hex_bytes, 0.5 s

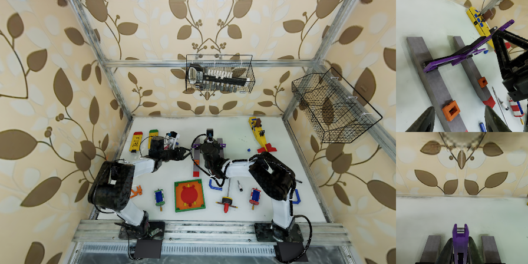R 47 706 547, 2 17 99, 100 -1 -2, 15. L -77 747 484, 79 43 44, 61 -65 -46, 54. Camera 871, -2 77 64, 100 2 0

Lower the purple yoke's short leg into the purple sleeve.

784801813800800800FFF8008008008008008006ED
